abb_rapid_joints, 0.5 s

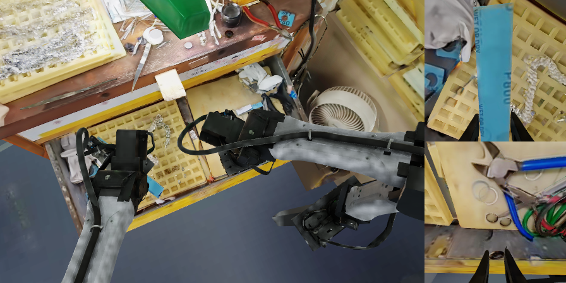R joints 34 95 68 -59 2 45, 253 -143 72, 6 1 -100, -19 -98 -2, 16. L joints -35 112 83 -41 -19 -52, 392 100 72, 46 8 -89, 33 -94 8, 33. Camera 158 6 756, 25 -17 -95, -54 -84 1
T_ROB_R: MoveAbsJ [33.9,95.5,67.6,-59.2,1.8,45.0], vmax, fine, tool0;
T_ROB_R: g_MoveTo 16.4;
T_ROB_L: MoveAbsJ [-35.2,112.3,83.0,-41.3,-18.6,-52.1], vmax, fine, tool0;
T_ROB_L: g_MoveTo 32.8;

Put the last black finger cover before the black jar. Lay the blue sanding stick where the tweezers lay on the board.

T_ROB_R: MoveAbsJ [33.9,95.5,67.6,-59.2,1.8,45.1], vmax, fine, tool0;
T_ROB_R: g_MoveTo 2.4;
T_ROB_L: MoveAbsJ [-36.1,112.7,87.4,-45.1,-18.4,-53.3], vmax, fine, tool0;
T_ROB_L: g_MoveTo 20.0;
